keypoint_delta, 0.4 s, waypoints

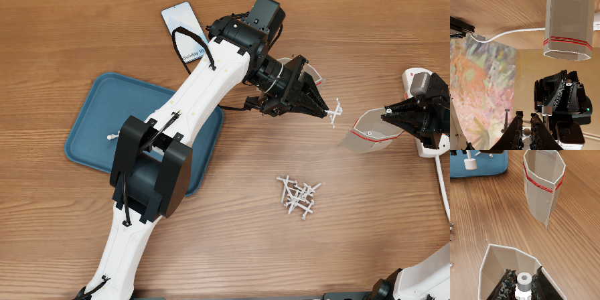R 315 753 328, -78 53 33, 40 2 91, 8. L 173 717 321, 84 41 -37, 39 3 92, 4. Camera 900, 0 95 32, 100 0 0

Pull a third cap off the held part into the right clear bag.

R499497500493503479509504517 L500500500498500496502500504
